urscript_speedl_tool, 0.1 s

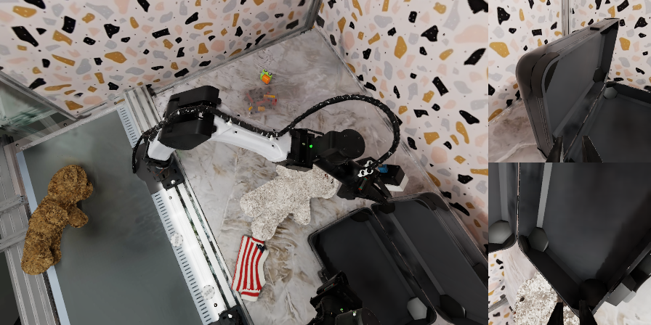R 243 632 -141, 49 74 46, -49 67 -55, 14. L 324 529 51, 82 16 -54, -55 -3 -84, 15. Camera 750, 0 97 25, 100 0 0

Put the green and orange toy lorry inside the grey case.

speedl(in_tool([-0.060, -0.021, -0.096, -0.06, -0.03, -0.27]), a=5) # right
rq_move(106) # right
speedl(in_tool([-0.043, -0.030, -0.126, 0.20, -0.16, -0.13]), a=5) # left
rq_move(102) # left
